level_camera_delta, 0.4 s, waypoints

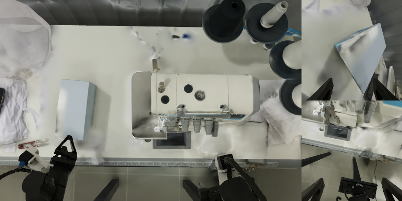R 189 681 -115, -8 93 35, 98 0 20, 93. L -252 814 -20, 1 56 83, 44 -74 50, 64. Camera 925, 1 99 15, 100 -2 0

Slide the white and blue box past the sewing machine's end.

R500500500500500500501 L505519490507555576499
